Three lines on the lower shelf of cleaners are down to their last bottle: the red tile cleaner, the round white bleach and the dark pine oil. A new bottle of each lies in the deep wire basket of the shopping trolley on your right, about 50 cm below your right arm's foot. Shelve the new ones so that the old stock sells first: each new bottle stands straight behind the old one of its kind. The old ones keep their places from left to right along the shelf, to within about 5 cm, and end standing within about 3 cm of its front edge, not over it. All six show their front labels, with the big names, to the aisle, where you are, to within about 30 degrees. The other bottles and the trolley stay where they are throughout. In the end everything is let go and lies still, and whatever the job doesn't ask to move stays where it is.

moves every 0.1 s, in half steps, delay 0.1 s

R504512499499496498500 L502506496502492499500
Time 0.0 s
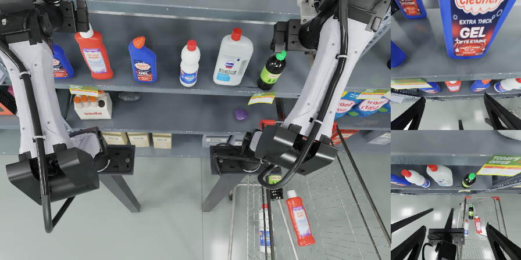C565 R573616367496585552600499510092 L433616385499556583600498502092

R507524499496492498500 L501510492504484499500
R519556498492490499500 L522516485512482498500
R532578498490490500500 L538514483520482499500
R544606488486492501495 L555522482526486497495
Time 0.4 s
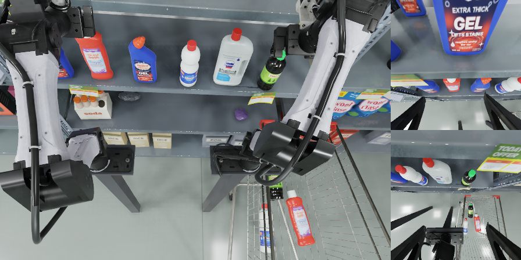C565 R575622367496588548599499510092 L437619384497554584600499504092

R549620484486490501495 L560528486529486495495
R552632479484490502500 L562532491528488493500
R551634477484490505500 L562530497529486492500
R551636475484490505500 L564532503528488493500
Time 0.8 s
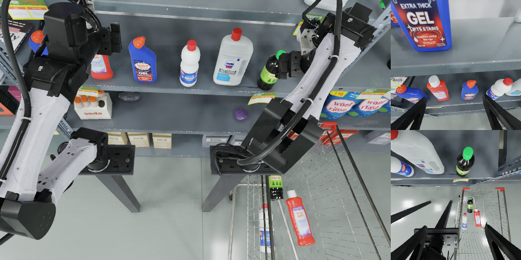C565 R586644365496592538600501508088 L454622382503538593600497498087

R551638475482490506500 L567534503527488492500
R548638470483490508500 L567530503525490493500
R548638467483490508500 L569532504522490495500
R549640461482490506500 L566534506517490499500
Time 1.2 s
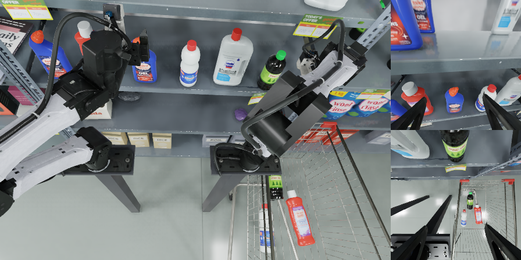C565 R596667361493595529600505507087 L471626383509520598599492493087

R547640460482490506500 L565534505516492500500
R546640455481490505500 L559528504514492502500
R544640452479492506500 L559526504514494504500
R540638450479492506500 L559524504512496508500
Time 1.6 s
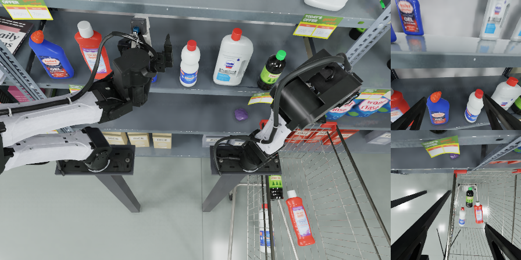C565 R606692357490597521599509507087 L485630384510509599599488491087

R539638449479494506500 L561520503513498510500
R537638447481494505500 L568520502513500513500
R536640446481494505500 L574522503512500516500
R536638446481494505500 L588520504515502516500
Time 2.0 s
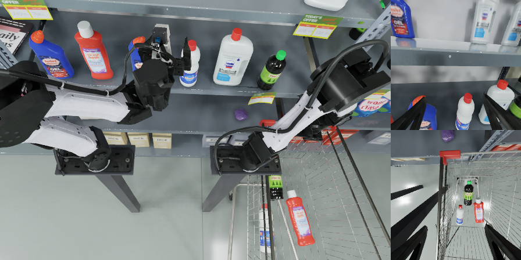C565 R614716350488598512599512506087 L497633384512499599599488488087

R545636451484494502500 L602508506517504512500
R555634456486494498500 L623502507516506510500
R552636456486494498500 L637500506513508507500
R545638454486494498500 L646502507507510505500
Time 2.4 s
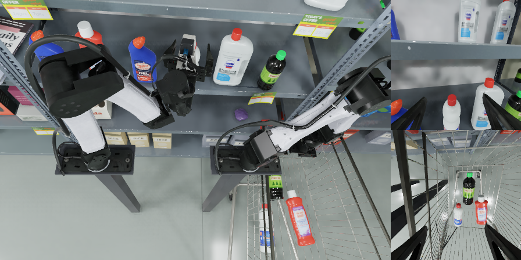C565 R619738344485599505599514505087 L511636385514492599599491485087

R543640451485494497500 L649502507500512503500
R540640450485494497500 L640498509494512502500
R540640450488494497500 L633496510488512502500
R534626455489496496500 L620494512483510498500
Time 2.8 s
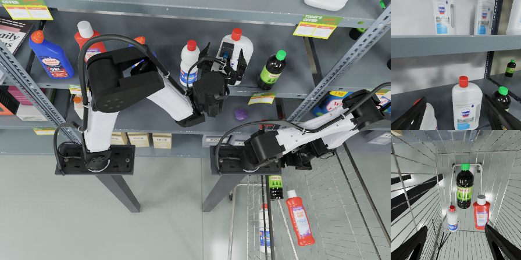C565 R627765337486599498599514505087 L538639387522495597598499478087

R526612459490496497500 L610492513482510494500
R518580471493496498500 L605494516480508491500
R515558478495496497500 L606500518478508492500
R509530485 L607514519477508490500
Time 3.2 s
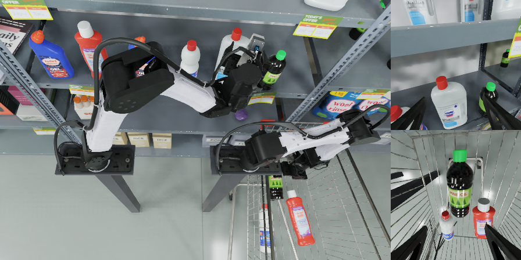C565 R630783332487599494599513504087 L555641390524508597597505476087

R507516489 L610526520478506489500
R503508490 L602548519481504489500
R501508492 L595564517484502490500
R501508492 L579576509487502490500
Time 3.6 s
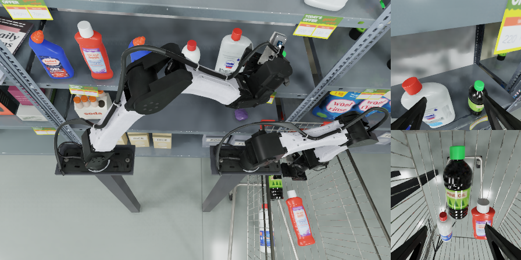C565 R631784331488599493599512505087 L571648395524520595597505475087

R501508492 L569578504490500490500
R499506493 L556580496493498491500
R499504496 L548582490495496491500
L539586482498496491500
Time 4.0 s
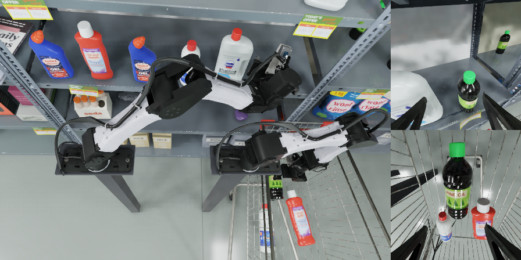C565 R631785330488599493599512505087 L580663396524525594597503475087

L534588478499494493500
L527578476499494493500
L524566476501494492500
L519540482503494490500
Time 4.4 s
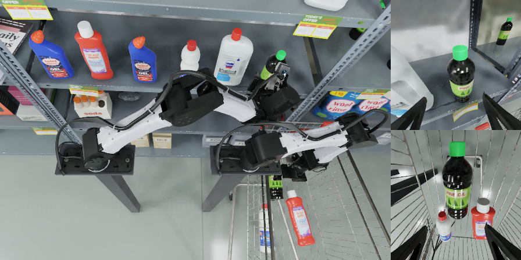C565 R631785330488599492599512506087 L584679393523528593597503476087

L516524488503496490500
L511508494503496490500
L510498497504496492500
L509496498502496493500
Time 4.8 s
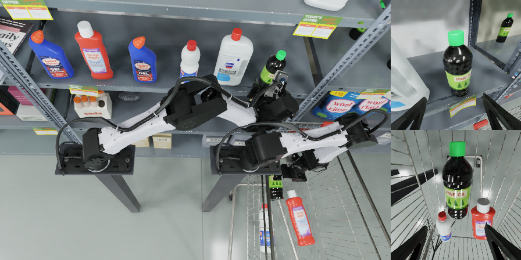C565 R631785330488599492599512506087 L585684391522527594597502476087

L510496497502498493500
L510498497502498493500
L510500497
L508502497
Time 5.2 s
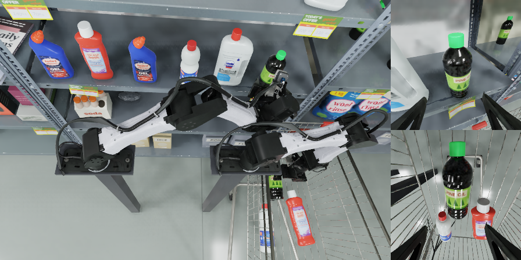C565 R631785330488599492599512506087 L585684391522526594597501477087

hold
hold
hold
hold
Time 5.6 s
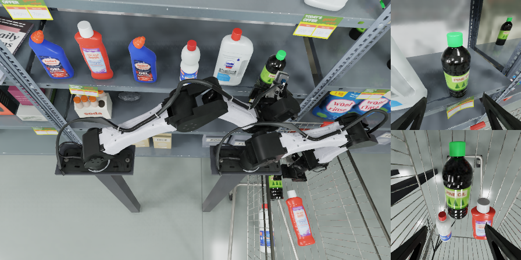C565 R631785330488599492599512506087 L586684391522525594597499478087

hold
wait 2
R500508503 L502500506500502503500
R499514506502500496500 L507500509
R496532511502500493500 L514500527
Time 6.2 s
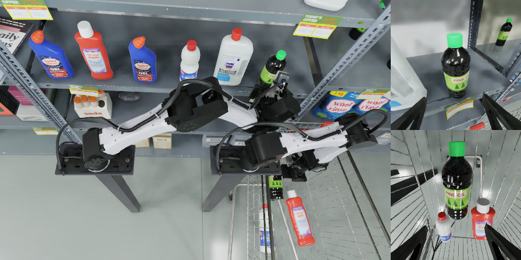C565 R631786330489599493599511506087 L586684391522525594597499478087

R490546513504498492500 L516504543
R487562513503498495500 L516512556498504507500
R486568511503498498500 L511518575498502507500
R493572513 L504520586498502507500
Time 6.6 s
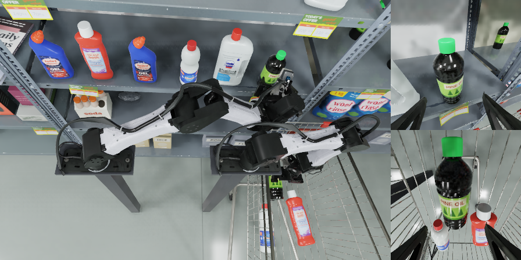C565 R631795330494600494600506506087 L591683394523524594597496477087

R497572515 L503522584499502508500
R500562516 L504520569497502510500
R496550514 L505518555497504510500
R494532512 L504512537498504507500
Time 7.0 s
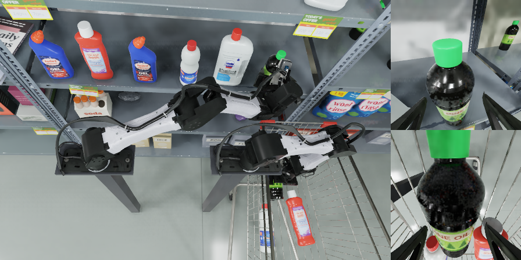C565 R631807331497600494600504506087 L592686406521524595598497479087

R494518512 L501508530498504504500
R494508512 L497506522497504505500
R494502512 L495508519498502507500
R493500511 L494508518498502507500
